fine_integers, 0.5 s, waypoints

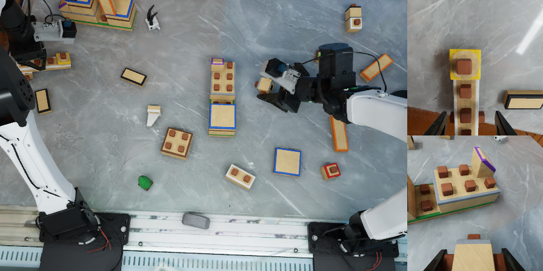R 355 -105 58, 36 73 -58, 93 -31 18, 54. L 404 466 67, -4 5 -100, -94 -35 2, 52. Camera -30 42 792, 32 0 -95, 4 -100 1
35451,-10467,5800,-19527,-15509,-11537,5419,40363,46590,6688,-25665,17876,959,5159

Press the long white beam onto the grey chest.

35465,-10490,5784,-19536,-15508,-11537,1346,40914,46892,3569,-25434,17865,738,5228
